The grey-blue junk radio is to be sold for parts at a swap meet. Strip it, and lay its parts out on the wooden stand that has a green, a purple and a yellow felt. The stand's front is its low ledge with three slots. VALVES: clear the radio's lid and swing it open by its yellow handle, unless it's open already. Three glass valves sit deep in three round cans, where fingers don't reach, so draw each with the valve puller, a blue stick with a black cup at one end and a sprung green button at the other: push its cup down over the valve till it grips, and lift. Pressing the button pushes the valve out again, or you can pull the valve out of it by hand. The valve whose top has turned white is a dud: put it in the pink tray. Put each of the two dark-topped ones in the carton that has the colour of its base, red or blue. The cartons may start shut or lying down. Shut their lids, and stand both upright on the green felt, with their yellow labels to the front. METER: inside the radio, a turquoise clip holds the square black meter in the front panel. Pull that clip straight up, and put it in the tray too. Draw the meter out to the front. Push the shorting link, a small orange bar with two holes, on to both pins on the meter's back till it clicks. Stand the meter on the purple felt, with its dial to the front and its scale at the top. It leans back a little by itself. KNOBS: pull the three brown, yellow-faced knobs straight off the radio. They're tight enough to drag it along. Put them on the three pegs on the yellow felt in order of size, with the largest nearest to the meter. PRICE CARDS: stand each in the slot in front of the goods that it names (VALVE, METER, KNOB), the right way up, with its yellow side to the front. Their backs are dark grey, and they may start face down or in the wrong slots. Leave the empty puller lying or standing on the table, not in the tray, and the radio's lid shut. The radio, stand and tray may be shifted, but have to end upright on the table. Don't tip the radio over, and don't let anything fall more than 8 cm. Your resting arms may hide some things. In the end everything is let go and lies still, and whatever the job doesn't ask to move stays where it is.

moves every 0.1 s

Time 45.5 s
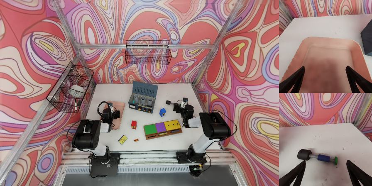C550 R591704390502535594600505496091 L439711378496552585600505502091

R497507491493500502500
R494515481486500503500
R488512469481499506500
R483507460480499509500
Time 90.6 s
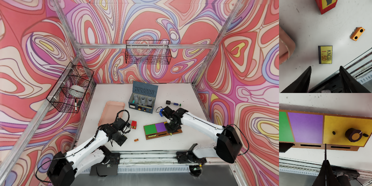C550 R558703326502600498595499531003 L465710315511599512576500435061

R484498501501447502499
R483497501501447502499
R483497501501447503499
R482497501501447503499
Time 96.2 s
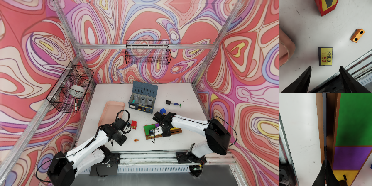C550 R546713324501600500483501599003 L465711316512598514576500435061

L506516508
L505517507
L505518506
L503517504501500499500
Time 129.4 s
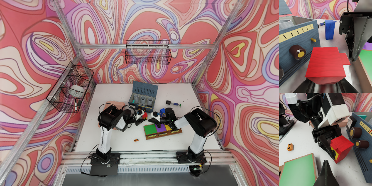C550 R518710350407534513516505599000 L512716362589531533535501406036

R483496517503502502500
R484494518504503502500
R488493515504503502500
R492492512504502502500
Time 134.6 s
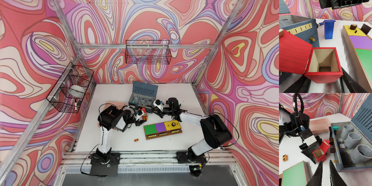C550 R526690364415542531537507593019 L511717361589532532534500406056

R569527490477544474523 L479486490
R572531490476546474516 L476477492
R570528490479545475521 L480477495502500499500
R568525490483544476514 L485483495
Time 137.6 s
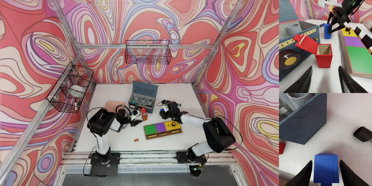C550 R552710371473577558591500542061 L503710358589532532534500406056

R498504504
R499501503
R500502501
R500503501
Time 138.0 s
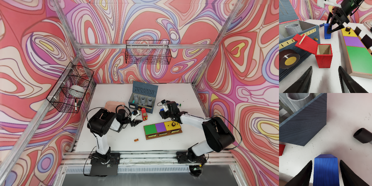C550 R551710372472576559591500542061 L503710358589532532534500406056

R500503500
R500503500
hold
hold
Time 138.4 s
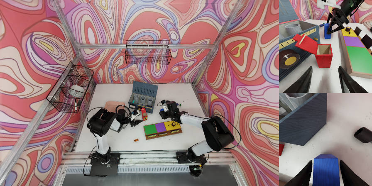C550 R551711372473577558591500542061 L503710358589532532534500406056

hold
R500500501500501500461
R501500501500501500461
R500500501500500500480
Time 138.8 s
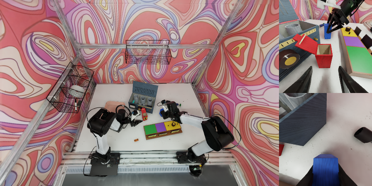C550 R551711372473577558591500542036 L503710358589532532534500406056

R500500500500500500486
R500500500499500500486
R500500500500500500486
R502492496497500499490
R504484491495500498490
R504470490495502498490
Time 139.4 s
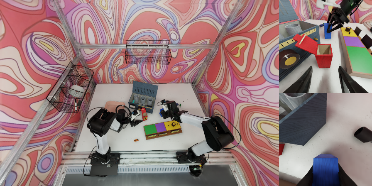C550 R551709372474578556591501542037 L503710358589532532534500406056

R504458490497504499490
R499460483497509499490
R494470474496513499490
R486484457494517498490
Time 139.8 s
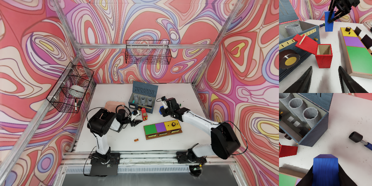C550 R547697368476578557593502537037 L503710358589532532534500406056

R483490448493521497490
R478488444497522498490
R476484447502522500490
R478482454506520502490
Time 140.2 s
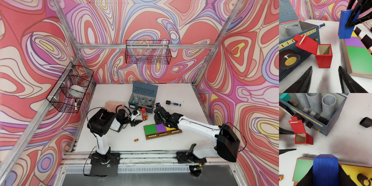C550 R533695350483581556596502527037 L503710358589532532534500406056

R481482462508517503490
R488492472506514502490
R492505476504510499490
R501516486502507496490
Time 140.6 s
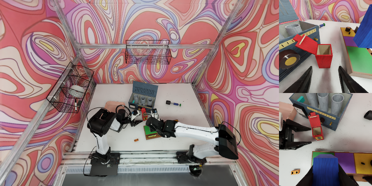C550 R524693338483578561598505520037 L503710358589532532534500406056

R507519493502504495490
R511512500503504495490
R512508501503503495490
R511506501503502496490
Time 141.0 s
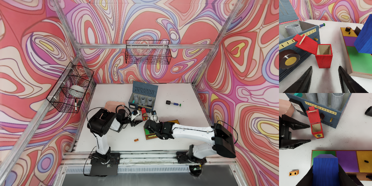C550 R524696338485578561598504518037 L503710358589532532534500406056

R510504500502502496490
R510505500502501496490
R511504499502501495490
R510504499502501496490
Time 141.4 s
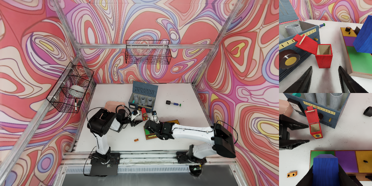C550 R525697338487577562598503517037 L503710358589532532534500406056

R507502499501501497490
R505500500
R503499500
R502500499
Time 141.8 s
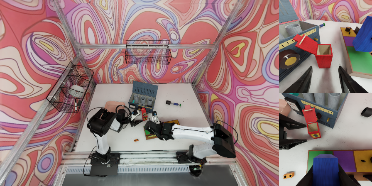C550 R526697338489577563599501516037 L503710358589532532534500406056

hold
hold
hold
hold
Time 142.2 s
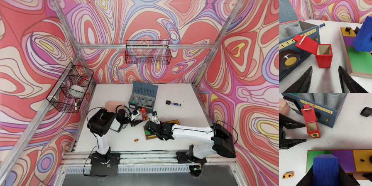C550 R527697338490577563599500516037 L503710358589532532534500406056

hold
R498503500
R497508500501499502490
R498512500
R499515500500499501490
R497513501
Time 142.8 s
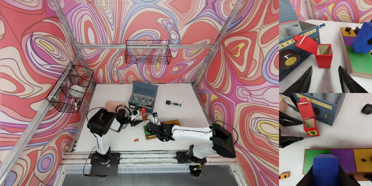C550 R528701337490577563599500516037 L503710358589532532534500406056

R495512502
R495510502
R496508502
R496505502
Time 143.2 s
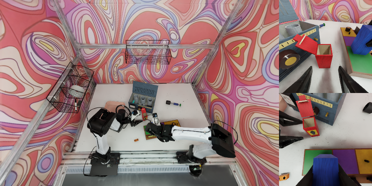C550 R527702337489577563599501516037 L503710358589532532534500406056

R496505501
R497505501
R497505501
R498505501
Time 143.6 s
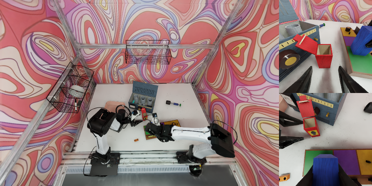C550 R527703337489576563599501516037 L503710358589532532534500406056

R499504500
R499502500
hold
hold
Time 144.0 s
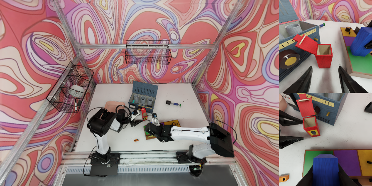C550 R527703337488576563599501517037 L503710358589532532534500406056

hold
hold
R499500499499500500522
R499500499499500500522
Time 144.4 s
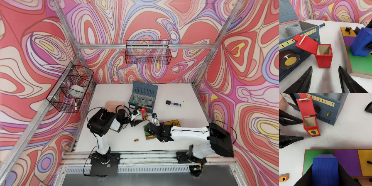C550 R527704337488577563599501517049 L503710358589532532534500406056

R500500500500500500516
hold
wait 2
R506491493499500497500 L502495491498502501500
R512484486498500495500 L503491481496503502500
